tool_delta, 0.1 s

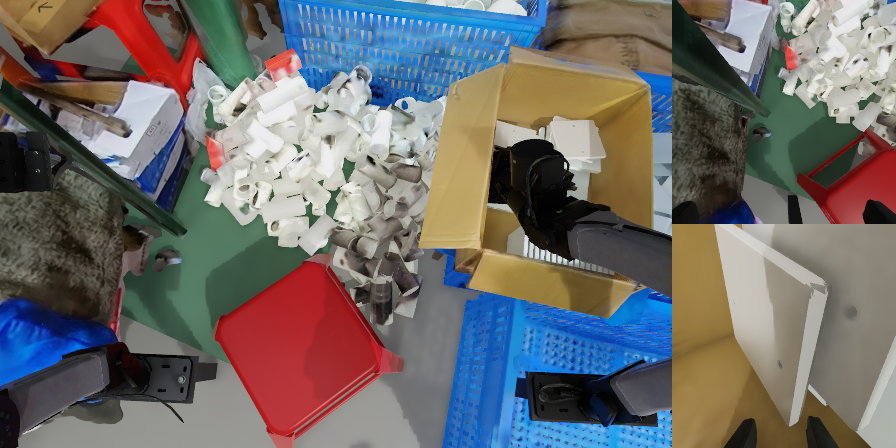R 281 724 365, -5 61 79, -11 79 -61, 30. L -410 483 249, 2 87 50, 100 -1 -3, 92. Camera 794, -2 95 31, 100 2 0

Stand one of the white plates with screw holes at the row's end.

R501505501498501499499 L500500500
